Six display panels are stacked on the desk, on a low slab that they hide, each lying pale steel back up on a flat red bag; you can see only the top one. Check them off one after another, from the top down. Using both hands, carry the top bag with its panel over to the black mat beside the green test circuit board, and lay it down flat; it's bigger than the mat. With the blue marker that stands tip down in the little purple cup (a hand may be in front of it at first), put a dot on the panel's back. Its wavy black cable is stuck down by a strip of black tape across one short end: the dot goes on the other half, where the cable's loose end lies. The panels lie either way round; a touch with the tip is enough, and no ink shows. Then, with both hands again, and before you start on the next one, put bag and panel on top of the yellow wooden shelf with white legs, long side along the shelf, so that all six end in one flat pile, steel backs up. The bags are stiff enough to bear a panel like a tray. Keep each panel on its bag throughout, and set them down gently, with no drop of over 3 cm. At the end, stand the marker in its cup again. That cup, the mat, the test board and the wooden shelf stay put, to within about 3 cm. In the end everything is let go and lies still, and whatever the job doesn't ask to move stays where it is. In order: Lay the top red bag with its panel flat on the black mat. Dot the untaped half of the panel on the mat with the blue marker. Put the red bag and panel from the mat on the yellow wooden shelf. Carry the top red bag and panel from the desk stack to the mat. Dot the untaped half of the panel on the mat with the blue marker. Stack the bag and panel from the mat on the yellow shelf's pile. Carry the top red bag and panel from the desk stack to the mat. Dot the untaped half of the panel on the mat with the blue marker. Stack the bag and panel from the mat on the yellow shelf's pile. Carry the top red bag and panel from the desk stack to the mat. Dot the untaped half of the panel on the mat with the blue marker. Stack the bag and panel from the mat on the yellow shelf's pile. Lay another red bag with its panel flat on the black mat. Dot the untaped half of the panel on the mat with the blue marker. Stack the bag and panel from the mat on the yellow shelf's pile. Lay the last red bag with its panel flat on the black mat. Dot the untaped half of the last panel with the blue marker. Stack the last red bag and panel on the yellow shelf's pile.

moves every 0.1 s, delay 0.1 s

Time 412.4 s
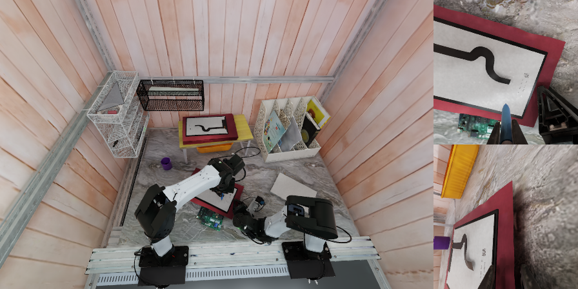C551 R528720335474546585556579475025 L509695338505598518599497485011

L498513502
L497512502
L496512502502499502500
L495513502501499503500
L495512502501499503500
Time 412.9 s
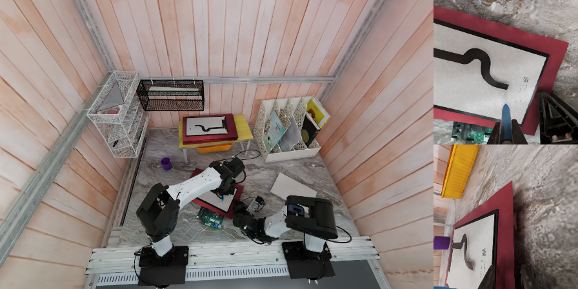C551 R528720335474546585556579475025 L510698338506598519599497485011

L495509502501499503500
L494509501501499503500
L494509501501499503500
L494509501501499503500
L494508501501499503500
L494508501501499503500
L494508501501499503500
L494508501501499503500
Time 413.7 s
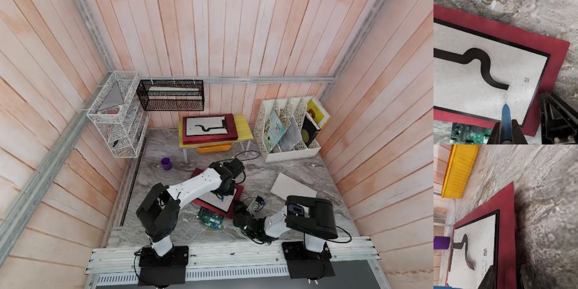C551 R528720335474546585556579475025 L510699338507598519599496485011

L494508501500499503500
L494508501500499503500
L494508501500499503500
L494508501500499503500
L494508501500499504500
L494498503501499503500
L493488505
L489473508501501503500
L487458511502501503500
L473453515504501503500
L458457515506501504500
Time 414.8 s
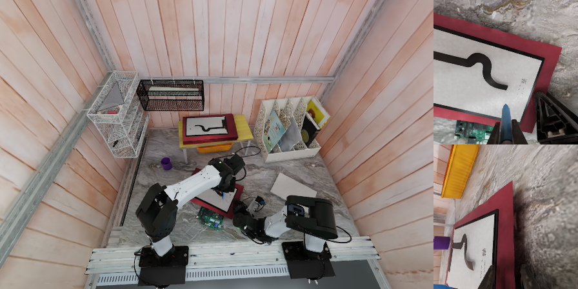C551 R528720335474546585556579475025 L510691342508597522599496485011

L447469514507500504500
L447475515510500502500
L456485512509501502500
L459490515510501501500
L461489521512501499500
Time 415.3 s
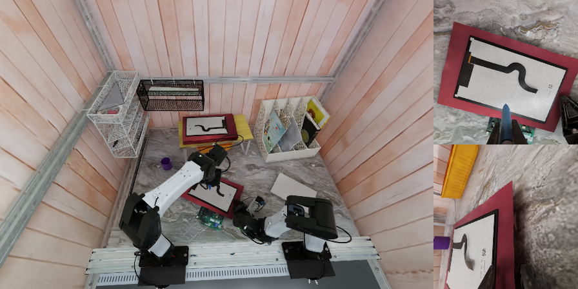C551 R528720335474546585556579475025 L492684346505596529599499488011

L465488520512500498500
L465485522513500497500
L467484523514501496500
L469486520512501496500
L469486521513502495500
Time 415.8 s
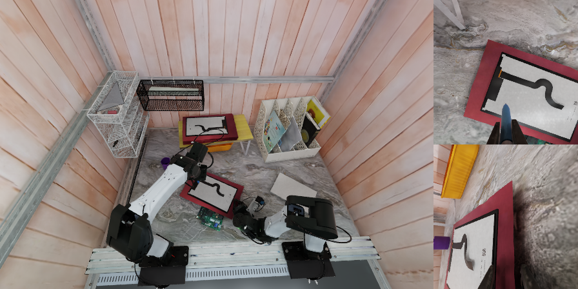C551 R528720335474546585556579475025 L476684353504591540600498494011

L470485522514502495500
L472486520514502495500
L471483522515502495500
L471482524516502495500
L472482523515501496500
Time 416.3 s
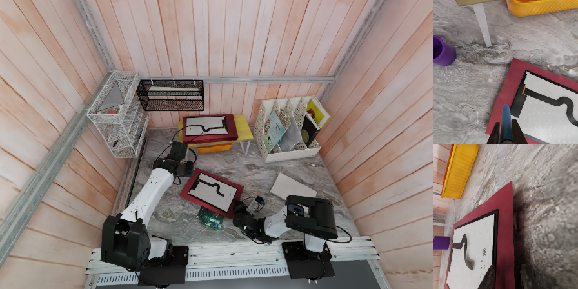C551 R528720335474546585556579475025 L462683360507586551600493497011

L471482524515501496500
L471481525516501496500
L471481523516501496500
L470482523516501497500
L469482524516501497500
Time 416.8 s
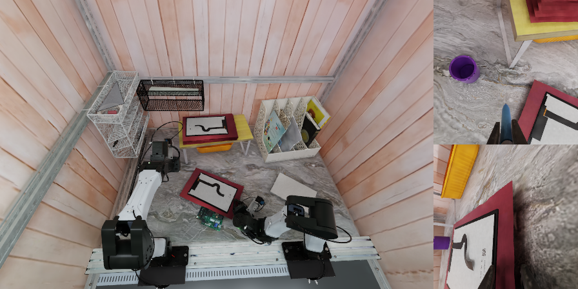C551 R528720335474546585556579475025 L448682367507578562599489502011

L469483524515500498500
L471490524513500499500
L476497522510501500500
L479499519509501501500
L483499517507502501500
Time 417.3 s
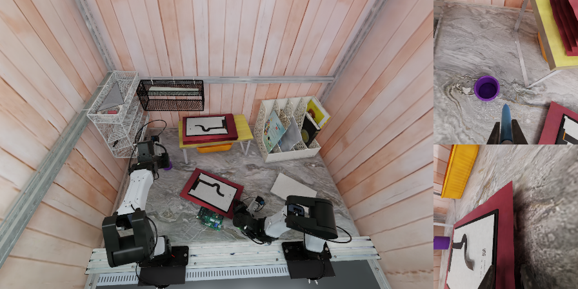C551 R528720335474546585556579475025 L436682374505571570599487506011

L487498515507503501500
L489499513506503501500
L492497511505503501500
L493496509505502501500
L493496508504502501500
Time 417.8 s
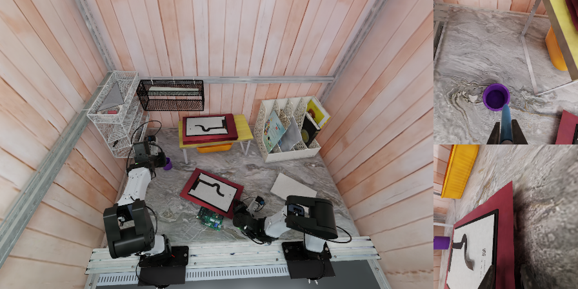C551 R528720335474546585556579475025 L432684377505569572599487505011

L492497508504501501500
L491498508504501501500
L491497508504501501500
L493495507504501501500
L495494505504502501500
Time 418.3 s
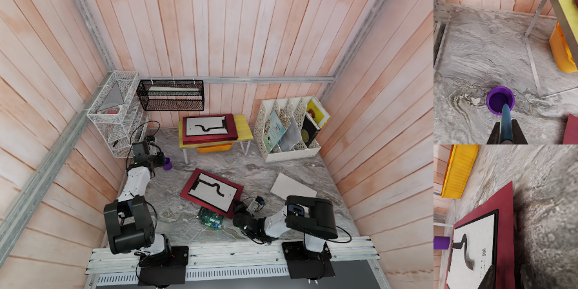C551 R528720335474546585556579475025 L429686378505569572599487507011

L497493505504502501500
L497493504504502501500
L497493504503502501500
L497494503503502501500
L498494503
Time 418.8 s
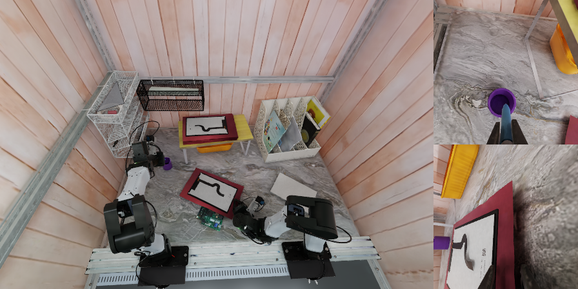C551 R528720335474546585556579475025 L429685379505568573599487506011

L499495503
L500496502
L500497502
L499497501
L499498501
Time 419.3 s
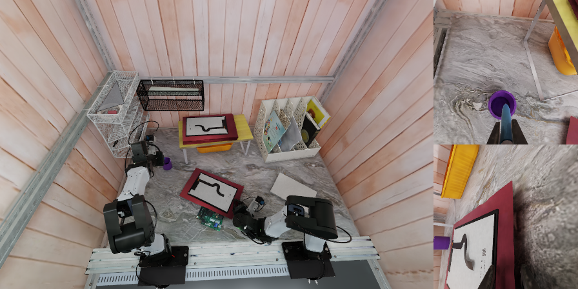C551 R528720335474546585556579475025 L429685379505567574599487504011

L499498501
L500498501
L500498501
L500498501
L500498501
L500498501
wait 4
L500509499499499500507
L501518500
L501527500
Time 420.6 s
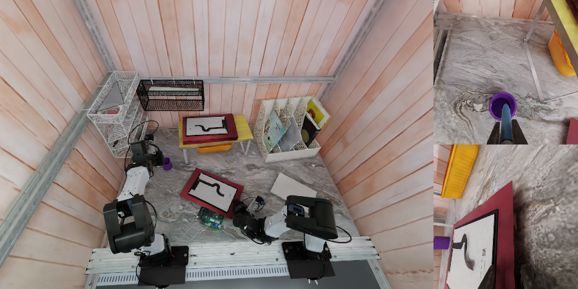C551 R528720335474546585556579475025 L428684380505566575599488504011

L502536499
L501537500
L501532502
L502527504
L503525504
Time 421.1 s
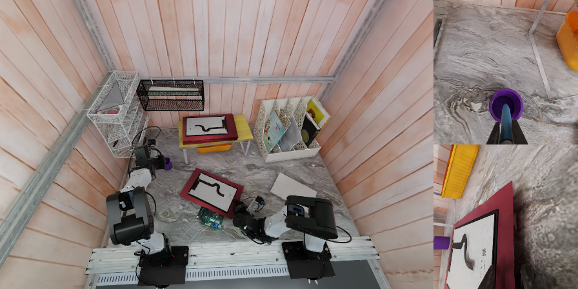C551 R528720335474546585556579475025 L428696381505567574599488504011

L503524504
L503522504
L502516501
L502512499
L502509496
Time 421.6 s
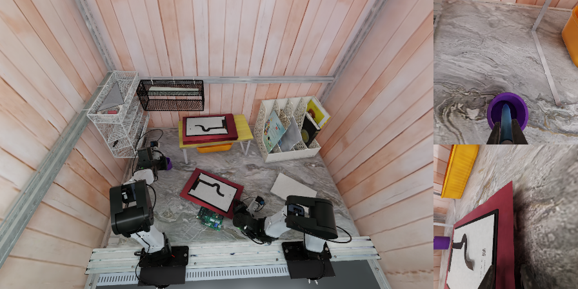C551 R528720335474546585556579475025 L428700384505566575599488504011

L502509495
L503511494498499499526
L503511494498499499526
L502510495498499499515
L501506497
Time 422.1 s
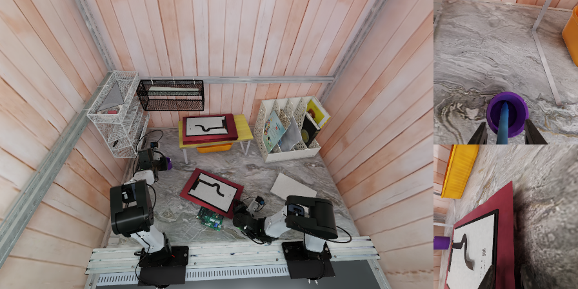C551 R528720335474546585556579475025 L429702383505566575599488504036

L500502499
hold
L502492492501502500500
L503484485501503500500
L510476477501506495500
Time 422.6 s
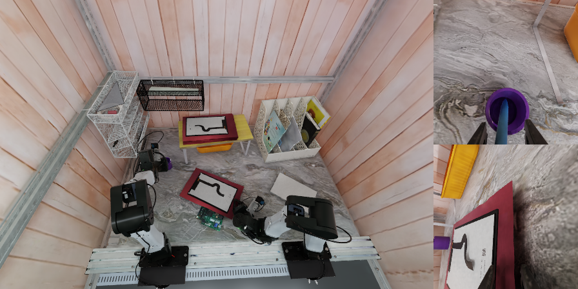C551 R528720335474546585556579475025 L429704381505568574599487505036

L518467475501509490500
L526473478498513485495
L532485479493516481495
L537492482490517479494
L538488485491518478500
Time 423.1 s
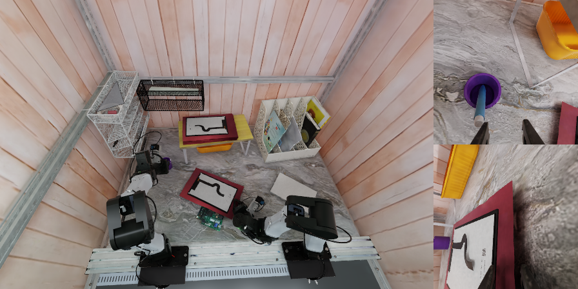C551 R528720335474546585556579475025 L438697374524567570596472494030

L538488486491518477495
L538491485490518477500
L536499482490518477500
L534504481490517478500
L531514482492516480500
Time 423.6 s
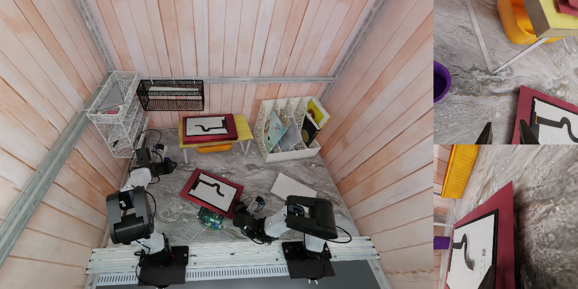C551 R528720335474546585556579475025 L450697370552565555583447483026

L527520484494515481500
L524524486496515482500
L523527485497515482500
L521528485497513483500
L519524487498511484500
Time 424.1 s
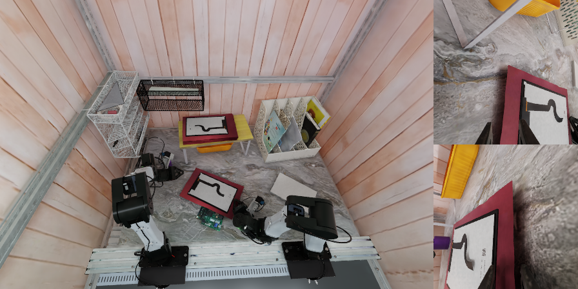C551 R528720335474546585556579475025 L458711366571558539568430479026

L515515490499509487500
L512510492499507489500
L509507493499506491500
L507504495499504492500
L505498498501503493500
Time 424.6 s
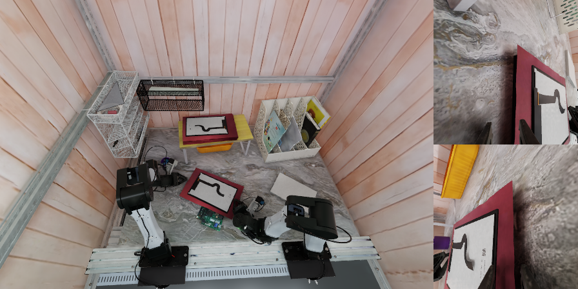C551 R528720335474546585556579475025 L461719363579552532560423479025

L503495499501502495500
L506496497500502496500
L508497495498501496500
L510498494497500496500
L510498492496500495500
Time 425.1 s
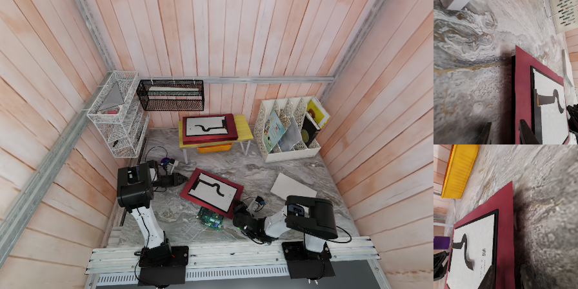C551 R528720335474546585556579475025 L462719363580551533558422477025

L511499491497501496500
R499500500 L511499491498501498500
L512500490499502499500
L509500491
L505500492
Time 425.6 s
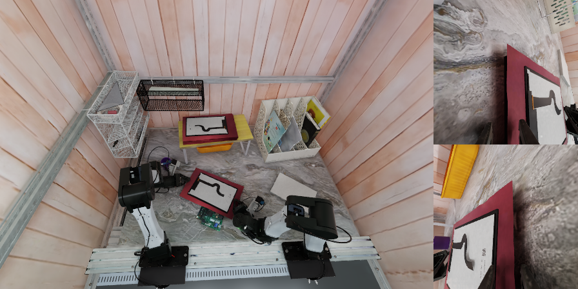C551 R528720335474546585556579475025 L465719363582548533556421475025

L503500493
L502500492497500500500
R499500500500500499495 L502500492497500500495
R499500500500500499495 L502500492497500500495
R499499500500500500494 L502499494497500500494
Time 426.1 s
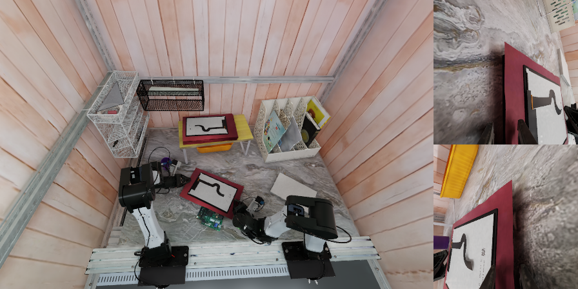C551 R528720335474546585557578475020 L466720362581548533556421475020

R500499500500500500494 L501498495497500500494
R500499500500500500494 L501498496498500500494
R501499500500500500494 L500499497498500500494
R501499500500500500494 L500500499499500500495
R500499500500500500495 L500500499499500499495
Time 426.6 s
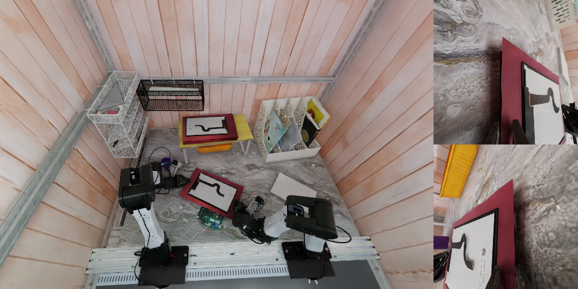C551 R527720335474546585557578474015 L466719361581549532557421477012

R501499500501500500507 L500500499500500499495
L500500499500500499495
L500500499499500499507
hold
hold
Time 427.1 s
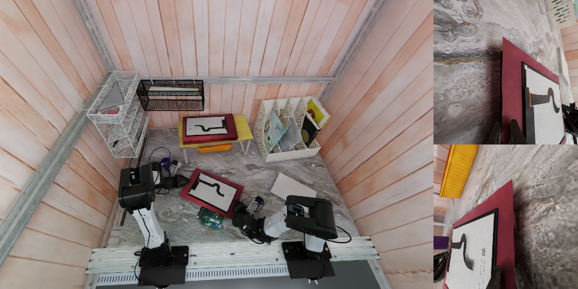C551 R527720335474546585557578474014 L466719361581549532557421477010

hold
hold
hold
hold
hold
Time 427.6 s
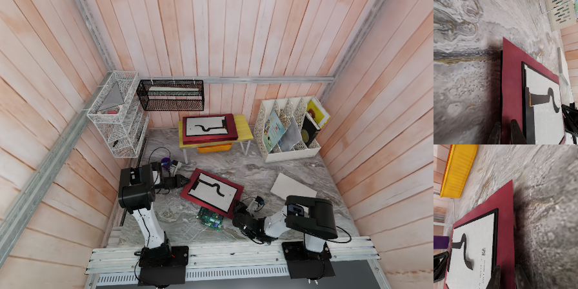C551 R528720335474546585557578475014 L466719361581549532557421477010

R497492499500496497500 L500491501499499499500
R493483498499492495500 L499482502498497499500
R491469506499488495500 L495469503497493499500
R489459515500484496500 L492457507498490499500
R487451525501482498500 L489448511500487499500
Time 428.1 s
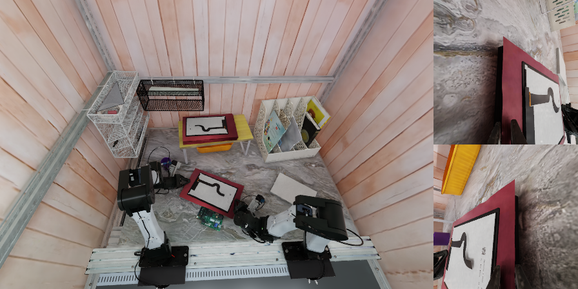C551 R528714337470548582560577476014 L465714360580550532557420483010

R486447528502481499500 L488446512501486499500
R485445530502481500500 L488446512502485498500
R484443531502481500500 L488445512502485498500
R484442531503481500500 L488444513503485499500
R484440532503481501500 L489443514503485499500
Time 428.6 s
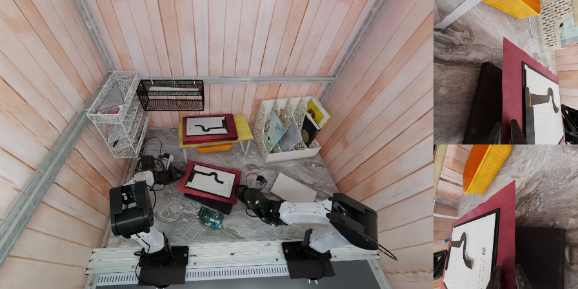C551 R526697349457550575563577485014 L460697361573552545560420495010

R484437532504482502500 L489440516504485499500
R484434533505482503500 L489438517506485500500
R485433533506482503500 L490437516506486500500
R486432532506483504500 L491436516507486500500
R486435534506484504500 L492439519507487501500
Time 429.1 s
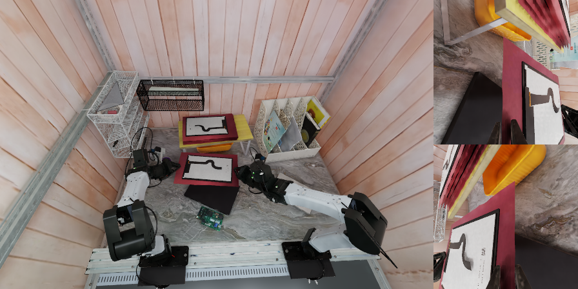C551 R524679362445551566565576495014 L457679363564553556560420508010

R487440535505485504500 L493444521507487501500
R489449538505487504500 L495452527507489501500
R491454540506489504500 L497457531508490502500
R492461531506491505500 L498464528509493502500
R495467534507494505500 L501470535510496502500
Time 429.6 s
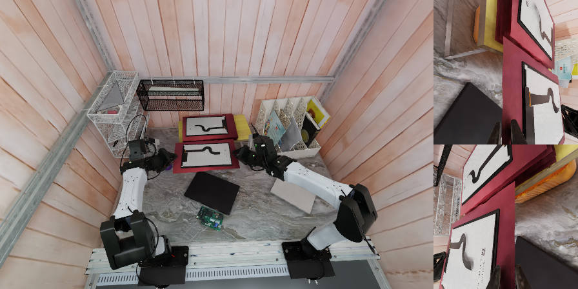C551 R521668377437552558565576502014 L455667368555554563558421517010

R498472538506496504500 L503475542510498502500
R499473541507497504500 L503476545511499502500
R500474545509498504500 L504477551513499502500
R502475547510499504500 L506477554514500502500
R502474546510499505500 L506477554515501502500
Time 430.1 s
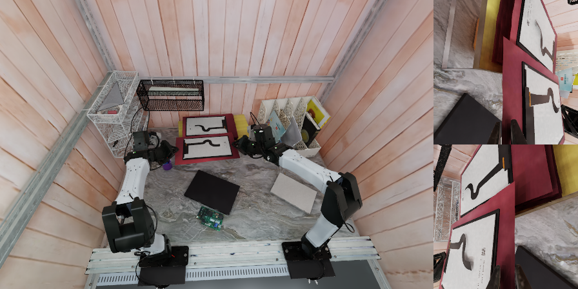C551 R522669389436554554565576500014 L456668379554557562558421522010

R502475548511500505500 L506478556515501502500
R502475550511500505500 L507477557516501503500
R503474547511500504500 L507476555516501502500
R503476549510500504500 L508478556516501502500
R504477549510501504500 L509480556515501502500
